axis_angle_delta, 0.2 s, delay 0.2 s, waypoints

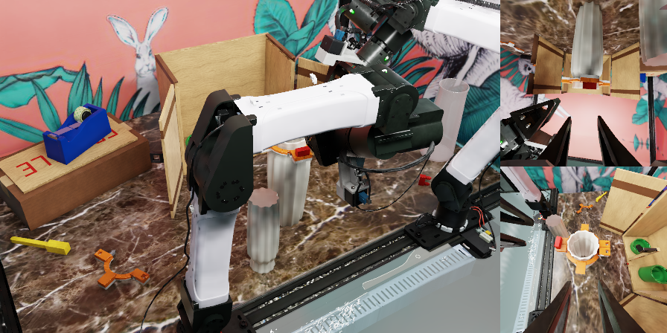R 196 -104 267, 7 73 -68, 100 -9 0, 39. L 103 -5 276, 84 -10 -53, 8 99 -6, 38. Camera -474 480 797, 67 -40 -62, -51 -86 0

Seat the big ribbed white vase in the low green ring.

right position: 0.0 -0.2 -0.4; rotation: -0.85 0.02 -0.53 1.8; gripper: 4.0
left position: 0.0 -0.2 0.0; rotation: 0.25 -0.93 0.28 0.5; gripper: 3.8
